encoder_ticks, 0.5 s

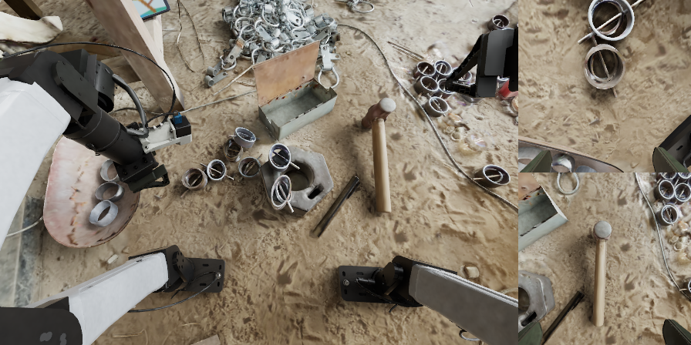R joints -12 77 98 -83 -6 -12, 280 -272 307, 49 1 -87, 2 -100 1, 92. L joints 15 76 64 -76 5 70, 210 272 138, 5 -7 -100, -82 -57 0, 79. Camera 38 26 542, 38 6 -92, 5 -100 -4
1906,2924,3161,1109,1974,1909,92,2217,2908,2775,1178,2101,2850,79

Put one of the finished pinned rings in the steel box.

1906,2924,3161,1109,1974,1909,92,2031,2935,2790,1227,2106,2895,84
